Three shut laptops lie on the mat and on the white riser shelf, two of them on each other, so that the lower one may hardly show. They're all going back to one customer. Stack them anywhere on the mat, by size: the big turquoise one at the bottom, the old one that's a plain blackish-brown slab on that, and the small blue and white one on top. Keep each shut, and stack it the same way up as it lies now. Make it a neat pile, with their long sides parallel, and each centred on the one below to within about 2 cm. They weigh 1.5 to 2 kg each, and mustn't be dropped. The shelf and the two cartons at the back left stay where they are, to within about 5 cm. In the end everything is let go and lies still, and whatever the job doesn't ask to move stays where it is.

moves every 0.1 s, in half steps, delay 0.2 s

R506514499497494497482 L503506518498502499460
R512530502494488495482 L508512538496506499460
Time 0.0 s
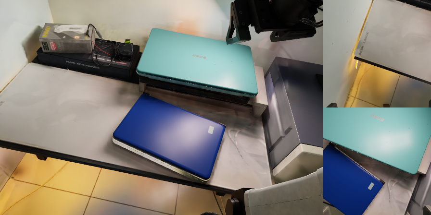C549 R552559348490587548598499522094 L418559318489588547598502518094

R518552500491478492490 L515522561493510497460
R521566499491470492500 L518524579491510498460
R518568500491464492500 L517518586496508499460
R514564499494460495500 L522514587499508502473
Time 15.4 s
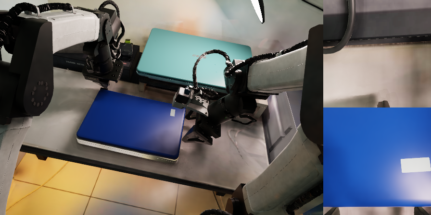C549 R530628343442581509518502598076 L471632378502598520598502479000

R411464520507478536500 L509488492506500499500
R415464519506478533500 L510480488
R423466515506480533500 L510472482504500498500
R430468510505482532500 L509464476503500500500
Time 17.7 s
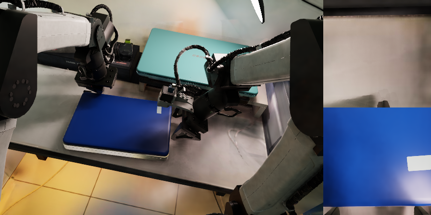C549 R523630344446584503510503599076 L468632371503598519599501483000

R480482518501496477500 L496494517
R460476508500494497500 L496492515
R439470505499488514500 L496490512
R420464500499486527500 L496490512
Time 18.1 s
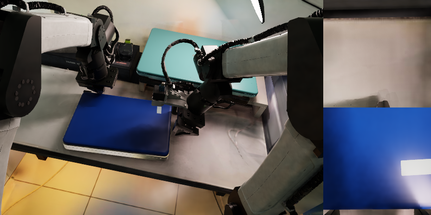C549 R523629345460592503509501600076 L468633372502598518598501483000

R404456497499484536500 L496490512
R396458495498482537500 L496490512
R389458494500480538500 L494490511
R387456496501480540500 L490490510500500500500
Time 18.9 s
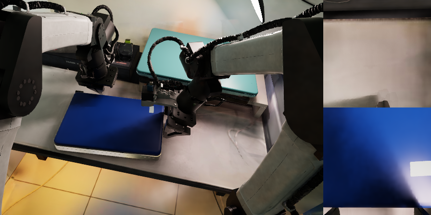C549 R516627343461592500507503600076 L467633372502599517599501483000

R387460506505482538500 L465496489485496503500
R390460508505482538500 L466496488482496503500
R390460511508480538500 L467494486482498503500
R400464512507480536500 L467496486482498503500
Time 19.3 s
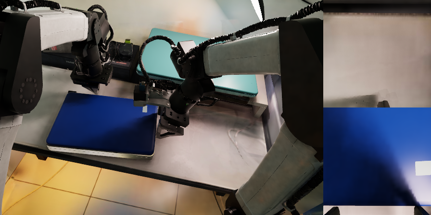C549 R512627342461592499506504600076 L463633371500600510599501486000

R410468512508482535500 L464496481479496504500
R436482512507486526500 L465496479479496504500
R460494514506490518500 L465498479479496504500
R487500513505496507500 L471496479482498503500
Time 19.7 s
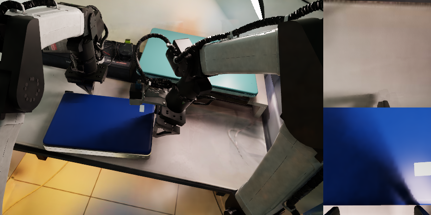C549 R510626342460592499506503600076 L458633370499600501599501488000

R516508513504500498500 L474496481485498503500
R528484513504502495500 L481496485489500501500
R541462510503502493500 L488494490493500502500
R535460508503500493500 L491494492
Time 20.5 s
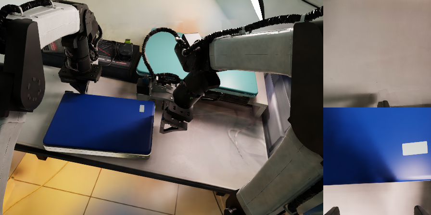C549 R516620343462593502509502600076 L455633368498600494599501489000

R516452500501494498500 L491494498
R511464499500494497500 L491494498
R510468498501494498500 L493494499
R507468501501494498500 L491494498
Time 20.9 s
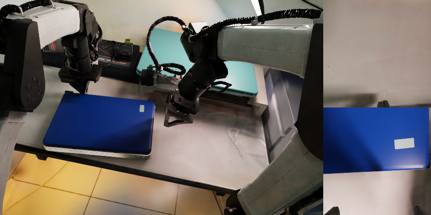C549 R517615344463593502509502600076 L455633368498600494599501489000

R509466502503494500500 L491494498
R509464505503494500500 L491496498
R509462505504494501500 L491496498
R506466502504494501500 L491496498
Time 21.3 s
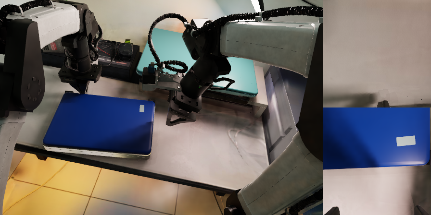C549 R518613343463593501509503600076 L455633368498600494599501489000

R503472503503494500500 L491496498
R502478501503494500500 L491496498
R502480504503496500500 L493496499
R500484503504496501500 L493496499
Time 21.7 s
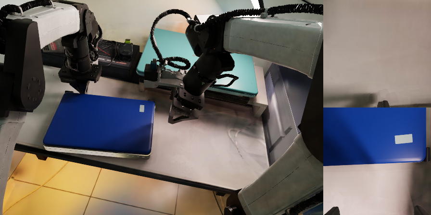C549 R519611343463593501509502600076 L455633368498600494599501489000

R501484506504496501500 L496498499
R501484506504496501500
R501484506504494501500
R501484506504496501500
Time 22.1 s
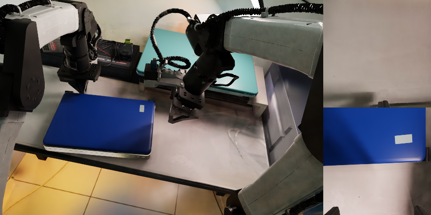C549 R519611343463593501509502600076 L455632368498600493599501489000

R501484506504496501500
R501484506504496501500
R501484506504496501500
R501484506503496500500
R499484504
R500488503
R501494498
R501494498
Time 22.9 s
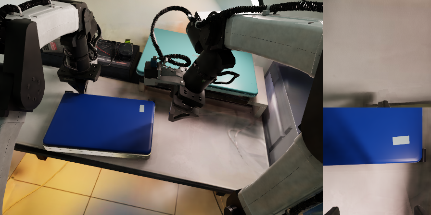C549 R519609344463593502508501600076 L455632368498600493599501489000

R502494501
R502494501
R502494501
R502494501
R502494501
R502494501
R500494503
R500496503
hold
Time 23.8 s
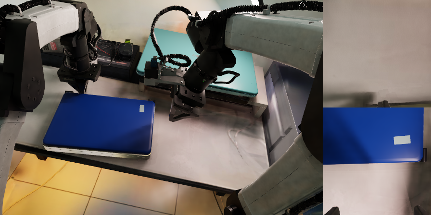C549 R519609344463593501507501600076 L455632368498600493599501489000

hold
hold
R505488497500500500518 L500500497
R512478494500500500518 L499500494
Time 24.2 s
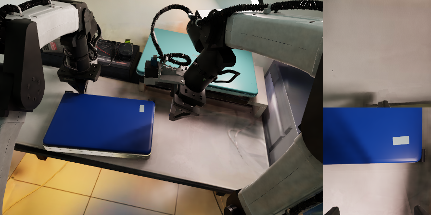C549 R519609344463593501507501600076 L455632368498600493599501489000

R523458491500500500510 L499500486
R531442487498502499500 L498500477497498500500
R535450492494510498500 L492498465493498502500
R535462498490520500500 L486488447487496503500
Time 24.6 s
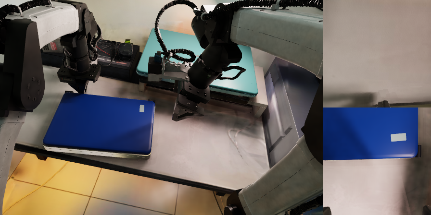C549 R522603344463593503508500600093 L455634368498600494599501489000

R535484508484530500500 L480482430479496506500
R534496515482538500500 L475478410471496507500
R532500524480546502500 L469476395464496509500
R531508528477550502500 L464474380458494510500
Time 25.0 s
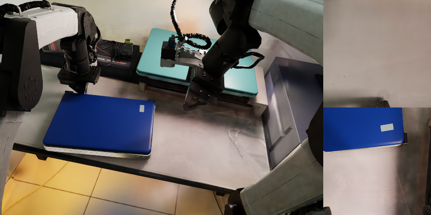C549 R529596347464593507522501598093 L454634368498600496599501489000

R534514531476552504500 L463478374458492510500
R534516531476552504500 L464480370458492510500
R537514530478552505500 L465484369460490508500
R536512532478552505500 L470488369460490508500
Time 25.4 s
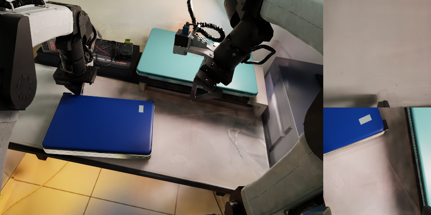C549 R535595351464593510542506591093 L451633365498600495600502492000

R537514530478552508500 L471494371461490507500
R537516530478552508500 L474496370461490507500
R538518529478552508500 L476500367459490506500
R538516529477552509500 L479502364458490504500
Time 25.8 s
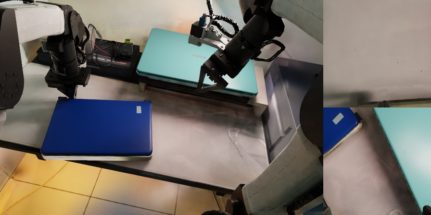C549 R543594356466593513564513576093 L448631360497600496600503496000

R541516528478552511500 L482502364458490504500
R543518527478554511500 L484504361456490503500
R541520526480552512500 L485504357456488503500
R539520524480552512500 L488506356455488502500
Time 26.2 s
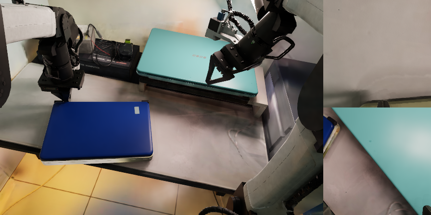C549 R550594360467593516579518559093 L445631357497600497600503500000

R542522524480552512500 L491506356456490500500
R542522524481552513500 L492508354454490499500
R545522524480552515500 L492510352453490501500
R546522522480552515500 L493512350452490499500
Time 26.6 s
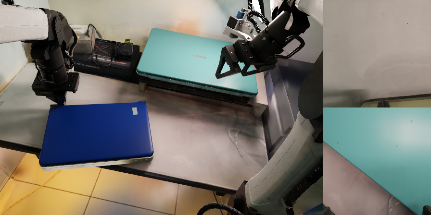C549 R559594363468593519590523537093 L444630354498600499600502504000

R546524522482552516500 L494514348450490498500
R527524514484538513500 L498514354449492500500
R527524514486538514500 L499514352449492500500
R531524515486540514500 L499514352449492500500
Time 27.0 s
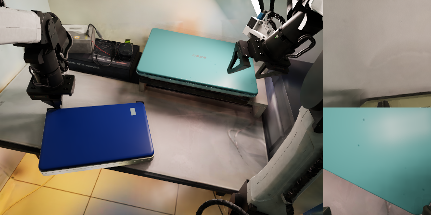C549 R568595365470593522595527514093 L442630350498600500600502507000

R526522516487532513500 L501514354449494500500
R531524515486536514500 L499514352449494500500
R516524513489526514500 L501516356447494498500
R514524511490524512500 L502516358447496498500
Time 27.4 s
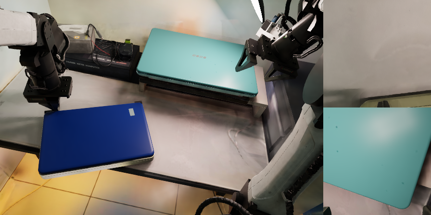C549 R573595366471593523595530498093 L441630349498600501600502509000

R512524510490524512500 L503516360447496498500
R507524511491518511500 L504520369450496498500
R501522511491512511500 L503520379453496498500
R497522510494508511500 L501520403461496497500
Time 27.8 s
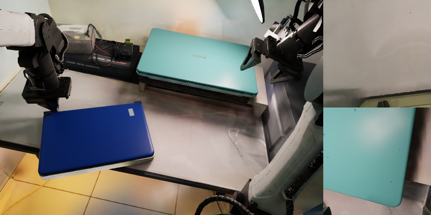C549 R576595366472593524594531488093 L441630348498600501599502510000

R496522512494506511500 L500522430468496498500
R495522509494506511500 L500516456477496497500
R495522509494506511500 L500510482485496496500
R492522509495506509500 L505484497487496497540
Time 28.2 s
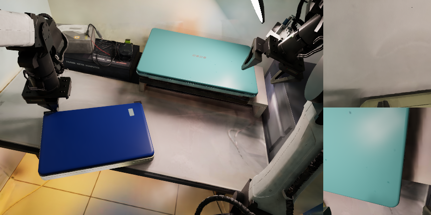C549 R577595366472593524594531487093 L441630348499600500599501510000

R492522509495506509500 L508456509491496498540
R492522509495504509500 L501452508493496502540
R492522509495504509500 L493442505494494508540
R492522509495504509500 L503436505493496505540
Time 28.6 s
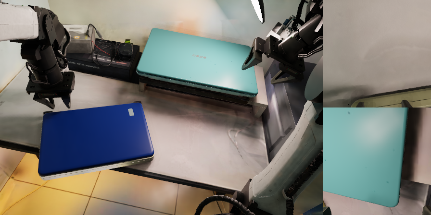C549 R577595366472593524594532486093 L443624352502600499599498510055

R492522509495504509500 L506436508492496504529
R492522509495504509500 L523436516497498500513
R492522509495504509500 L535442518500498500505
R492520509495504509500 L540456512
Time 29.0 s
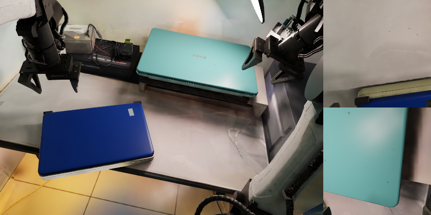C549 R576596366472593524594532486093 L444613357502600500599498511093

R494514508498502506500 L559464517504502495500
R498506506 L571472524509504492500
R498502506 L578476530513506490500
R499502504 L586476537519506487500
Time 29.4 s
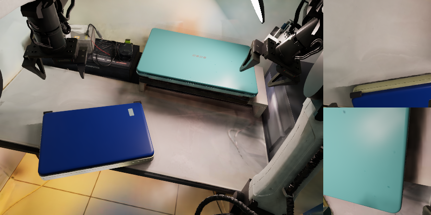C549 R576598366469593522592535484093 L449608361502600503600498509093

R499502504 L595474541521506484500
R499502504 L597474545524506481500
R499502504 L602474552528506479500
R499502504 L606474553529508477500
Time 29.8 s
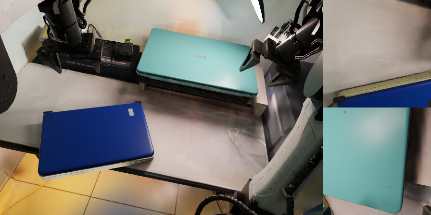C549 R576598366469593522592535484093 L460605365505599509600494504093

R499502504 L607474556530508476500
L612474555531508474500
L614476554533508472500
L613476551531508471500
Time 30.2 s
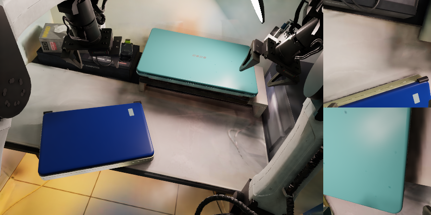C549 R576598366469592522592535484093 L474603370514597519599486497093

L613478545528510472500
L603482538526510475500
L592488533522508476500
L581490530520506478500
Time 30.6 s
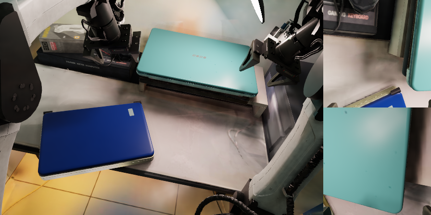C549 R576598367469592522592535484093 L485601374522594527598480491093

L571494524516506480500
L558498521512504482500
L553496517511504483500
L551498516511504483500
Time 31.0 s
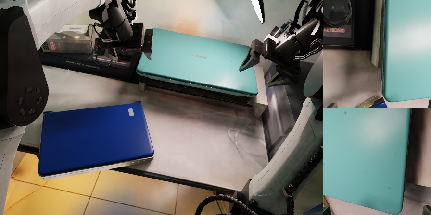C549 R576598367469592522592535484093 L493600377528591532596475487093

L553498515511504486500
L555498511511506486500
L554496510510506485500
L551496510510506485500
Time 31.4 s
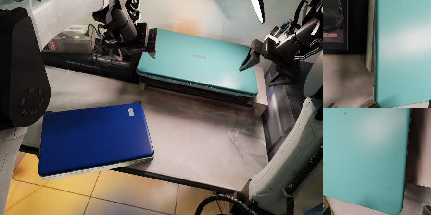C549 R576598367469592522592535484093 L496600378530589533595473486093

L544498510509504486500
L538500510507504488500
L536500509507502488500
L535500508507502488500
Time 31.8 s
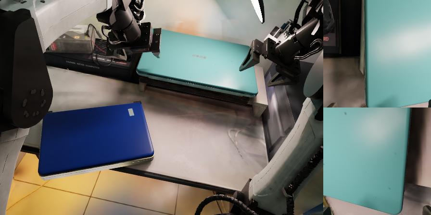C549 R576598367469592522592535484093 L498600378531589534595472485093

L534498509507504488500
L533496507507504488500
L535492508507504488500
L532494508509504489500
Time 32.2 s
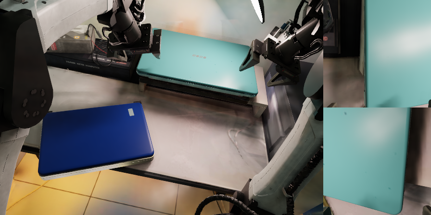C549 R576598367469592522592535484093 L498600378532589534595472485093

L532494508509504489500
L532494508508504491500
L532492508508504491500
L532490508509504489500
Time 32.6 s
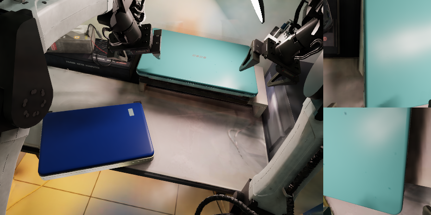C549 R576598367469592522592535484093 L498601378532589534595472485093

L532492508508504491500
L532490508508504491500
L532490508509504489500
L532490508509504489500
L532490508509504489500
L532490508509504489500
L532490508509504489500
L528490507508502491500
L522488508506502492500
L511484509507500495500
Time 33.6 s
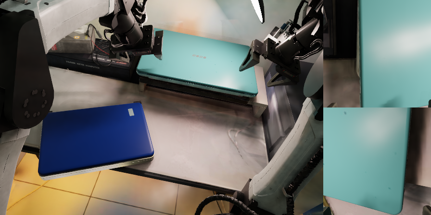C549 R576598367469592522592535484093 L501602378534588534594470483093

L504486508505500497500
L504486508505498497500
L504486508505498497500
R498506499 L505492507505498497500
R497512497497500500500 L503498505
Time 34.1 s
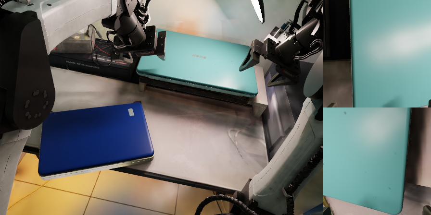C549 R576598367469592522592535484093 L502601378535587534594469483093

R494522498 L506508502
R493528502 L508514499
R492530504 L513506500505498497500
R489526507500500500500 L515496504508496496500
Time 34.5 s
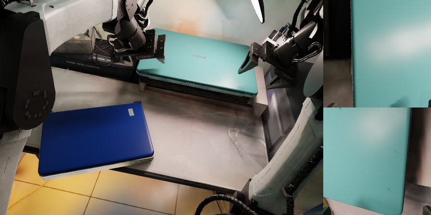C549 R575602366468593520592536482093 L502606377535588533594469484093

R484512510 L516480508511496496500
R481504510 L518476510511498496500
R478500511 L518472507510498498500
R477496509 L521470506510498498500
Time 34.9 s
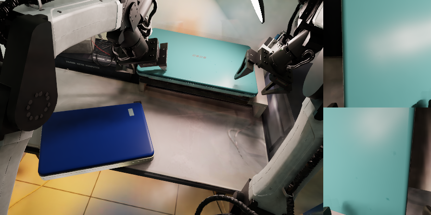C549 R574605366468593519591536481093 L504609376535588532593468484093

R470490509505496504500 L532462505512502492500
R464486507506496508500 L543454504513506487500
R458480504506494512500 L558444501515510481500
R453474503507494516500 L575434497516516477500
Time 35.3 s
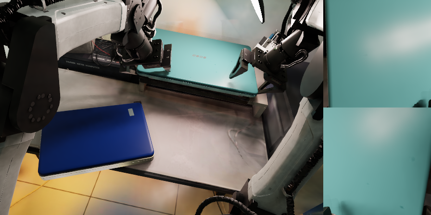C549 R570606367466592519591537482093 L506609375536588532593468484093

R450472495505494517500 L575436487513518477500
R446472487502492520500 L579438476512520476500
R445474476499494520500 L576444467508520478500
R444476465496494520500 L574448457505520478500
R443476456496494520500 L570450449505520478500
R443474446495494519500 L565448439505520478500
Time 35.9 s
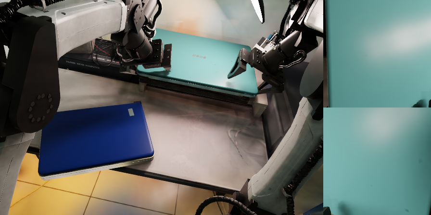C549 R570606366466592520591538482094 L507609375536588532593467484094

R444472439493494518500 L563448432504518480500
R445470435493494518500 L559448427501518480500
R446470433493494518500 L558446426500518482500
R447468431493496518500 L555446426500518482500
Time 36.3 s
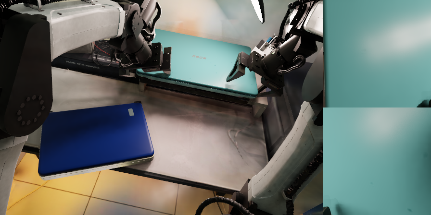C549 R569607363466592520591538483094 L506610372537587533593467484094

R449466433495496519500 L554446428501518483500
R452462435496496517500 L551446428502516481500
R451462434496496517500 L549446427501516483500
R451462434496494517500 L548446428503516484500
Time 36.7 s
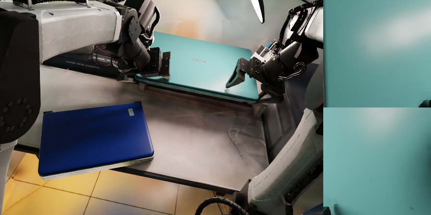C549 R568608358466592519591538482094 L506610367537587533593466484094

R452462438496494517500 L546446437503516484500
R453462444496494517500 L547446443503516484500
R458464453496496515500 L544448456504514485500
R463464460497496513500 L539448465506512487500
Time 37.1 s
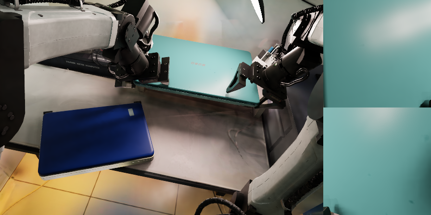C549 R568608354466592520591538482094 L505611362537587532593466484094

R480468468498496509500 L520454475505508491500
R493470471499496504500 L507460482507506495500
R494470472 L504460483507504495500
R502472476500498500500 L493462487507502498500
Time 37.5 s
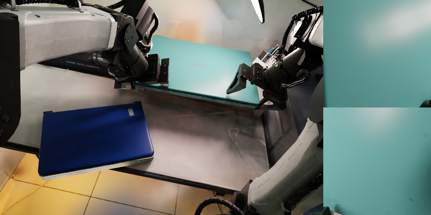C549 R567608353465592519591538482094 L505611361537587532593466484094

R510472482504498495500 L484464492507500501500
R516474490506498492500 L478466498507498503500
R521474494508496491500 L473468501507496503500
R521476496509496489500 L467470502508496506500
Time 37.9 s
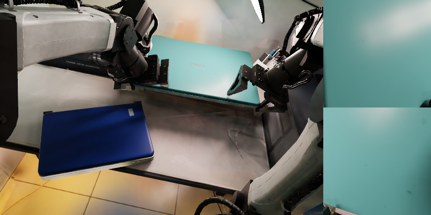C549 R568608351464592518590539480094 L505611361538587532593466484094

R518476497507496488500 L470470502508496506500
R520476498509496486500 L465472502508494506500
R524476499509496486500 L461472504508494509500
R528476500508496484500 L455474507508492509500
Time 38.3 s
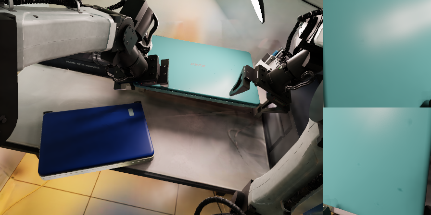C549 R569608351465592519590539480094 L505611361538587532593466484094

R527478501508496484500 L457474506508494509500
R524476502508496484500 L459474506508494509500
R522476502510496485500 L463474504508494509500
R520476504509496486500 L465474502508494509500
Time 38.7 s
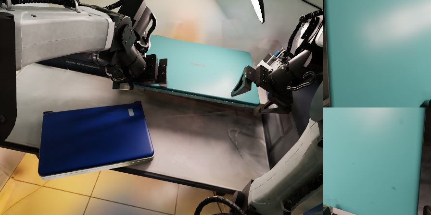C549 R570608351465592519590538480094 L504611361537587532593466485094

R520476504509496486500 L465474502508494509500
R519476502509496486500 L465474502508494509500
R519476502509496486500 L465474502506494508500
R519476502509496486500 L466474503506494508500
R519476502509496486500 L471474504506496508500
R519476502509496486500 L477476502506498505500
